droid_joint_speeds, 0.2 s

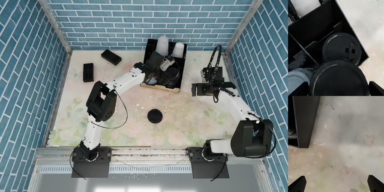R joints 2 78 54 -36 0 0, 334 -290 122, 48 2 -87, 5 -100 0, 94. L joints -40 121 102 -28 7 8, 420 -84 149, 43 -53 -73, -78 -63 1, 89. Camera -139 46 936, 47 -1 -88, 0 -100 1

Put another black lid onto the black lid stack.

[0.00, 0.00, 0.00, 0.00, 0.00, 0.00, 0.00, -0.01, 0.00, 0.01, 0.01, 0.00, 0.00, 0.08]
